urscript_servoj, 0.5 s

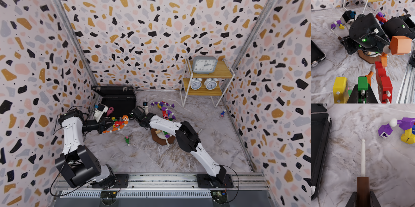R joints 54 143 120 -34 37 46, 424 122 66, 74 0 -67, -3 -100 -3, 15. L joints 31 80 69 -85 62 72, 255 288 240, 42 -79 -44, -72 -59 38, 11. Camera -129 62 879, 64 -2 -77, 0 -100 2
servoj([0.9508, 2.4904, 2.1014, -0.5940, 0.6432, 0.7983]) # right
rq_move(214) # right
servoj([0.5462, 1.3982, 1.1968, -1.4755, 1.0896, 1.2636]) # left
rq_move(225) # left

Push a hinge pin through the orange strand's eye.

servoj([0.9786, 2.3141, 2.1396, -0.5575, 0.7289, 0.9795]) # right
rq_move(255) # right
rq_move(255) # left
